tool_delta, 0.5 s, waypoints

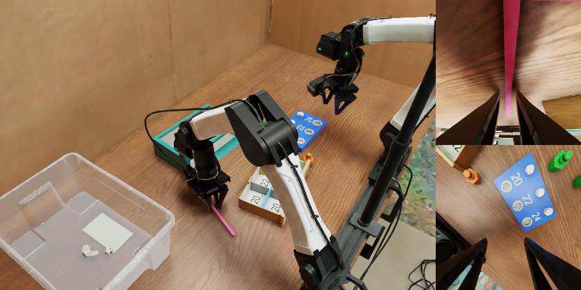R 363 642 915, -8 100 -3, -33 1 94, 59. L -12 765 610, 15 96 -26, 85 1 53, 26. Camera 779, 0 66 75, 100 0 0

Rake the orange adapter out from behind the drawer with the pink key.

R500500500500500500501 L454502479499532500500
